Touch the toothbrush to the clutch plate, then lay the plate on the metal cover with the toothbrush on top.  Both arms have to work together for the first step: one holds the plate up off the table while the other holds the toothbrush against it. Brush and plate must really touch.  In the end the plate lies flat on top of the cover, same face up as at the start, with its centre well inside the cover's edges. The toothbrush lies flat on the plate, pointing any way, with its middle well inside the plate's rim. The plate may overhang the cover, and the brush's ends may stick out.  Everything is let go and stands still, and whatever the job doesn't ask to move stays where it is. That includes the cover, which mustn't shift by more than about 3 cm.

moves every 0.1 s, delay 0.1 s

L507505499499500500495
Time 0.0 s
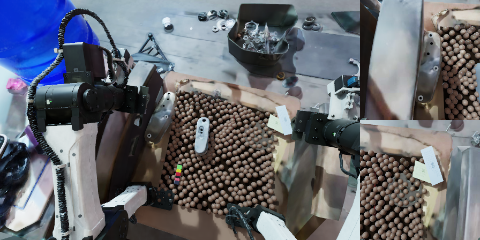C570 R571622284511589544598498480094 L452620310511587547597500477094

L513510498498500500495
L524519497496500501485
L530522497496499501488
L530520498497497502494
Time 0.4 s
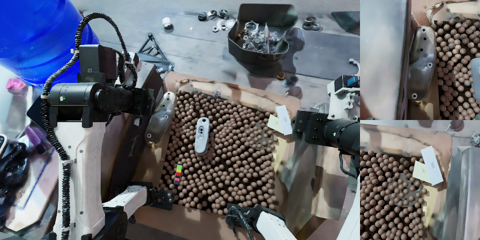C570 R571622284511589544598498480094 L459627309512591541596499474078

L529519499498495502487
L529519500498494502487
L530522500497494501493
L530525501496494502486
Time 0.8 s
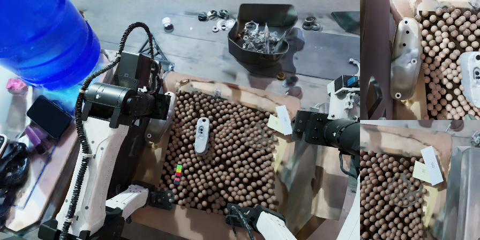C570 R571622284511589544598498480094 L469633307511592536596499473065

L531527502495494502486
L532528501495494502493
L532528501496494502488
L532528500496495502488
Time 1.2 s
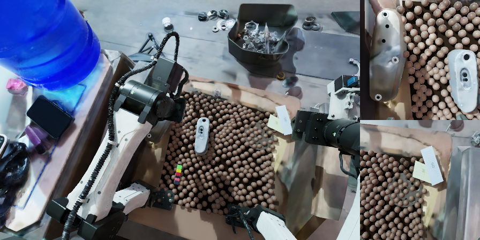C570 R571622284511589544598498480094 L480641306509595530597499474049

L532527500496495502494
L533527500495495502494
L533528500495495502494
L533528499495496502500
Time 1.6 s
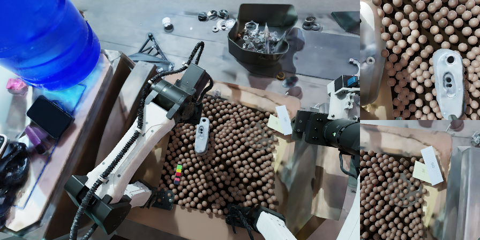C570 R571622284511589544598498480094 L493651304507597522597499475035

L533527499495496502500
L534526499495496502500
L536525499495496502500
L538522500496497501500
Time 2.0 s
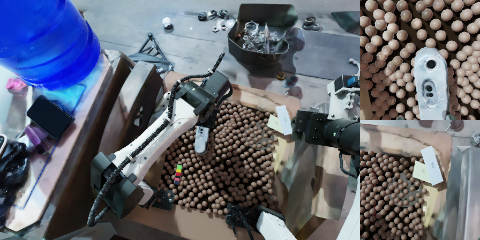C570 R571622284511589544598498480094 L504662303502599514597501477035

L539520500496497500500
L539521499496497499500
L539522497495497499500
L540523495494497499500
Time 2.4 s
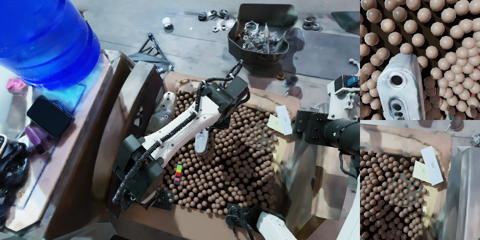C570 R571622284511589544598498480094 L515670302501599510597502478035

L541523495493498500500
L540525495493498500500
L538527494492498500500
L532525492493498500500
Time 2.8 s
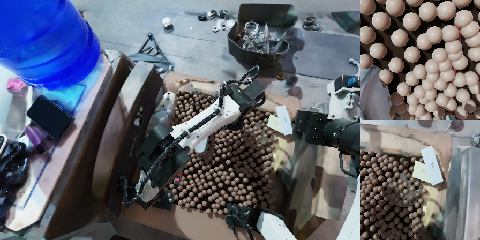C570 R571622284511589544598498480094 L526678302500600506598501478035

L524527493494498500500
L516526493495498500500
L512524495496499500500
L509519496497499500500
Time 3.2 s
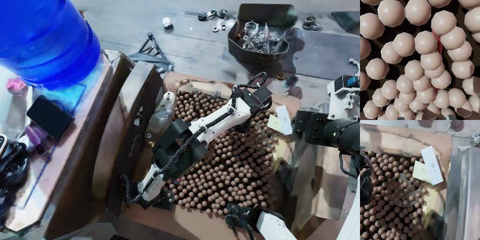C570 R571622284511589544598498480094 L533687302500600502598500479035

L506518495
L504517494
L501519493497500502500
L498521491496500503500
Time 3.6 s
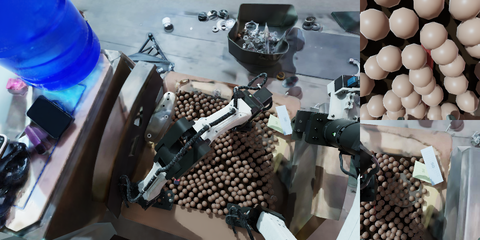C570 R571622284511589544598498480094 L535690303503600503598498480035

L497521490496500503500
L497518490496500503500
L498517491496500503500
L498517491496500503500
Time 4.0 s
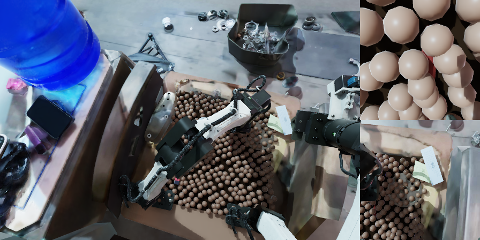C570 R571622284511589544598498480094 L535693303502600503598498480035

L497516491496500503500
L496514490496500503500
L496511490496500503500
L496510490496500503500
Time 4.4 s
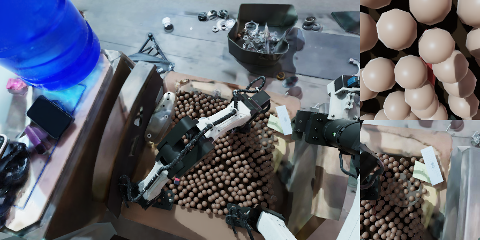C570 R571622284511589544598498480094 L535695303503600503598498480035

L496510490496500503500
L496510490496500503500
L496509491497500503500
L497507493497500503500
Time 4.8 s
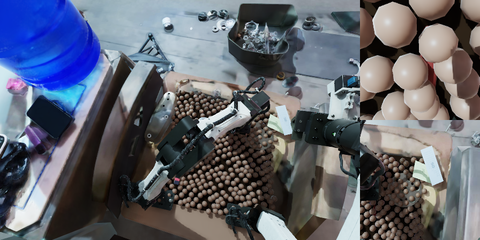C570 R571622284511589544598498480094 L535695302502600502598498480035

L497507493497500503500
L497507493497500503500
L497507493497501503500
L497507493497501503500
L497507493497501503500
L497507493497501503500
L497506493497501503500
L497506493497501503500
L497506493497501503500
L497505493497501503465
L497503493497501503465
L499503494498501502486
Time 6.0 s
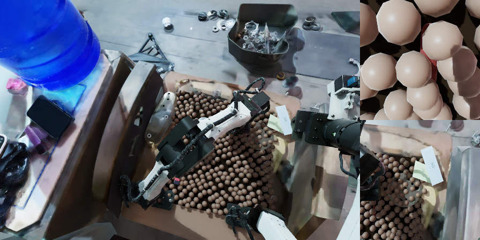C570 R571622284511589544598498480094 L535696302501600502598499480010

L498503495498500502491
L498503495498500502491
L498503495498500502491
L498498495
L498492495
R498504500500499497500 L498479496
R496508500500498495500 L497465497498501501491
R494515499500496489500 L492453503500503500491
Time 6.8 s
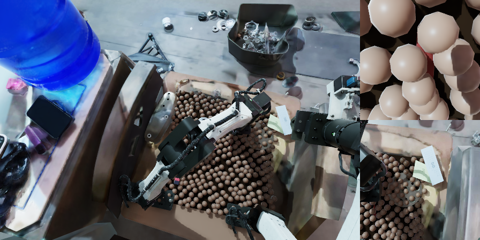C570 R570624284510590543598498481094 L535694300500600499598500480010

R493516499501495484500 L487444511503505498491
R497510499503496483500 L485446513504505498491
R500508501504497482500 L481439518506508496491
R503509503505498481500 L478432525508509494491
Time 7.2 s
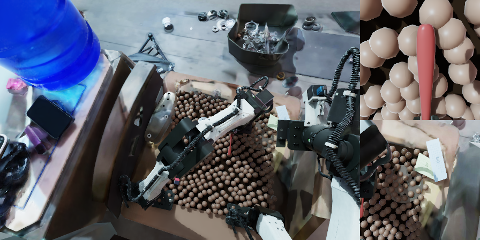C570 R566631283517589542598486489094 L533688300497600497597502476010

R501512503504498480500 L476429528509511493491
R501512503504498480500 L474428529510512492491
R502510504505498480500 L472431528511514492491
R503509504505499480500 L471434526511514493491
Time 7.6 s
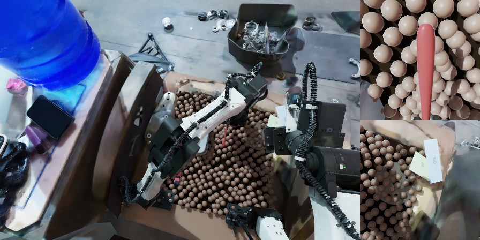C570 R562639282528586543595470498094 L527676307502600501595498468010

R502509503506499480500 L470436527512515493491
R502509503506499480500 L470437528512516493491
R502509503506500481500 L469438527512516493491
R502508503507500481500 L467439528513517493491
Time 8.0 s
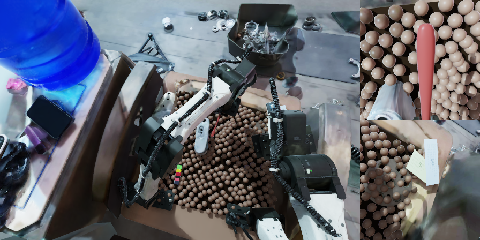C570 R559646282538581545589454506094 L519667315506600505590497457010

R502509504507500480500 L466441528514518492491
R502508503507500481500 L467443526514518492491
R501508503508500481500 L466446528514519491491
R500508503508500481500 L466448529515520491491
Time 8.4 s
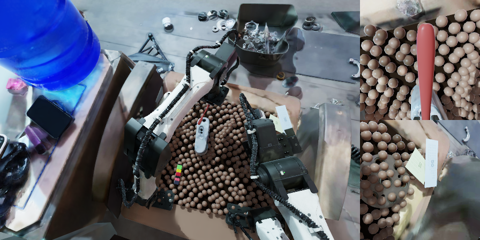C570 R556653282548573548579440513094 L510660323512599509583495445010

R501506503508500482500 L468452526515519491491
R500507503508500481500 L468455528516520491491
R499510504508500480500 L469457529518521490491
R499509503507500482500 L475458526517518491491
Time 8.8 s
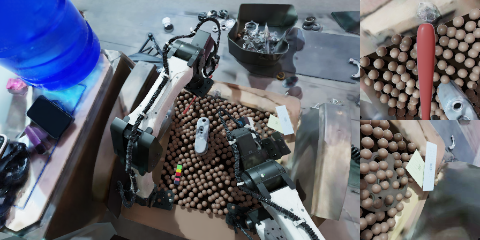C570 R553659282556564553566427518094 L499657330518598510574493433010

R499512503507499480500 L480460524517516491491
R497513503508498478500 L486461522518515492491
R494518502507497476500 L493461518517511492491
R493519502507496475500 L497462515516508493491
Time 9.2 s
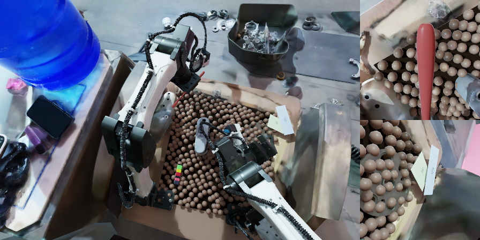C570 R550668281563553557549416524094 L493656334523597510565492425010

R494517503509496476500 L498463513515505494491
R495515504511496478500 L498463512514503495491
R498506504511499484500 L497463512514502495491
R500503506511500490500 L497463512514501495491
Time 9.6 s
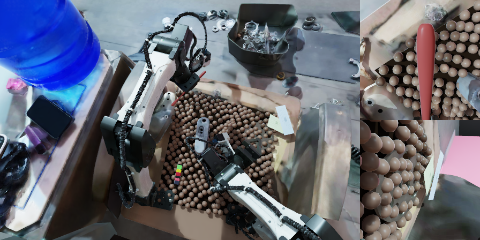C570 R547678281568540562528408529094 L493656335525596511562493422010

R502502507511501493500 L497466510513501495491
R503506504509501494500 L498472507510501496491
R504506503506500493500 L500484504506501498491
R504503502505500494500 L501497502
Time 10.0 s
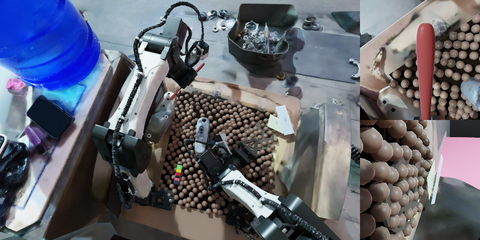C570 R547682282569535564526406523094 L492646337529593522561499421010

R504501502505500494500 L501506500
R504501501504501494500 L500507500
R505502500503501494500 L500507499
R505499500503501494500 L500507499
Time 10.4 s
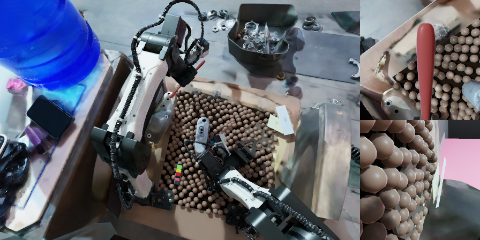C570 R546684283569533565525405521094 L492646338530593523561500421010

R505502499502501495500 L500507499
R505504498501500496500 L500506499
R505504497500500496500 L500506499
R504504496499500497500 L499506499
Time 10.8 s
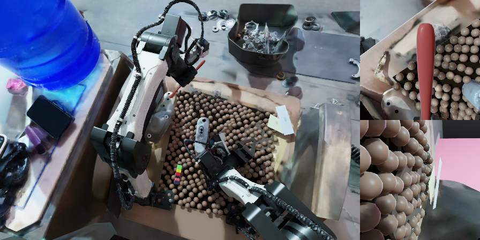C570 R546684284569529566524404517094 L492646338530593523561500421010

R504504496497500497500 L499506499
R504504496497500497500 L499506499
R504505495497500497500 L500504500
R504504495497500497500 L500503500
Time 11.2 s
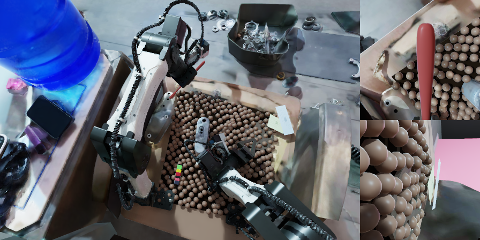C570 R546684284569529566523404517094 L492646337530593522561499421010

R504504495497500497500 L500503501
R504504495497501498500 L499503500
R503504496497500498500 L499502500
R502504497
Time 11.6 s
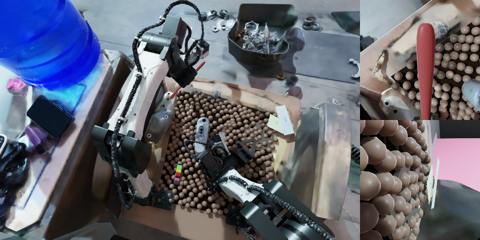C570 R547684284570527566522404517094 L492647337529593521561499421010

R502504497
R502504497
R501504497
R501504498
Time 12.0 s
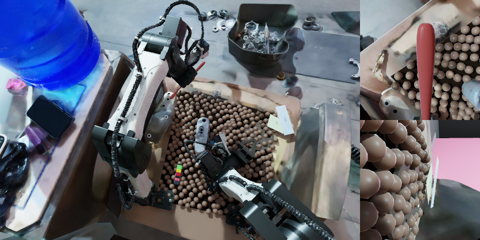C570 R547684284570527566521404517093 L492647337529593521561499421010

R501504498
R501503498
R501503498
R501503498
R501503498
R501503498
R501503498
R501503498
R501503498
R502504499
R503504500
R507505504
R511505508
R513504511
R511504513
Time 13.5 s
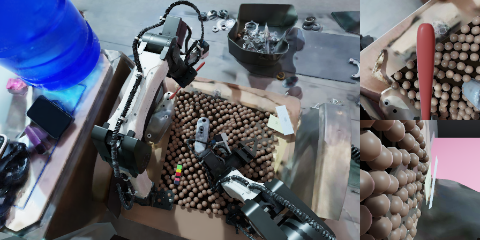C570 R550684284572525565519403516092 L492647337529593521561499421010

R500500500500500500500
R500500500
R493501494
R495501496
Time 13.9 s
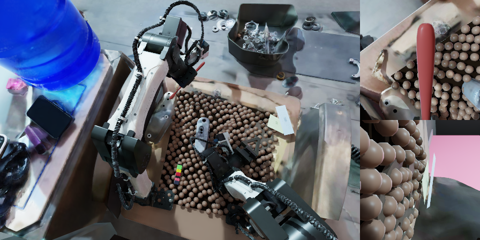C570 R551683285572524565519403515092 L492647337529593521561499421010

R495501497
R497502499
R497502500
R497501500
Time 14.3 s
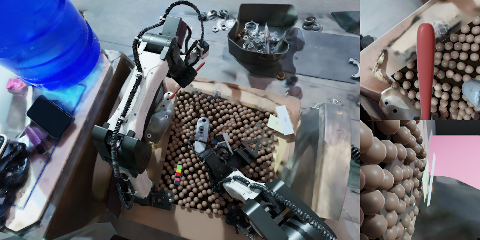C570 R550683284572524565519403515093 L492647337529593521561499421010

R497501500
R497501502499501501500
R496501503499502502500
R496501506498503502500
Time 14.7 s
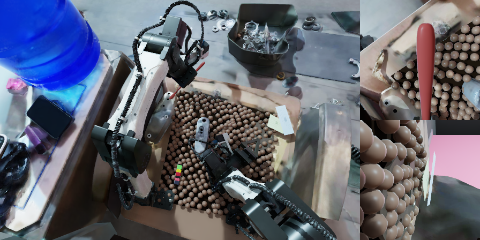C570 R550683284573524564519403515093 L492647337529593521561499421010

R496501510497505503500
R498502512498506503500
R501502512498506504500
R505502510499506503500
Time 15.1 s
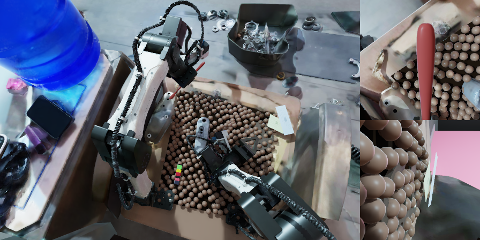C570 R550684286575526560520404517093 L492647337529593521561499421010

R507502509499505503500
R505502509499504502500
R505502509499503502500
R504502510499502502500
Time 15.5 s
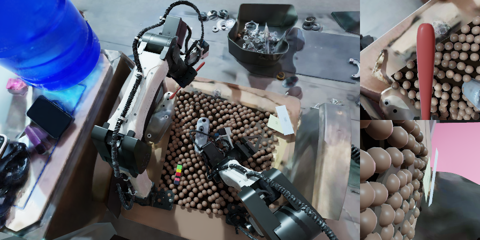C570 R552684287578527557522404516093 L492647337529593521561499421010

R503502510499502503500
R502502510499501503500
R501503510
R500503509
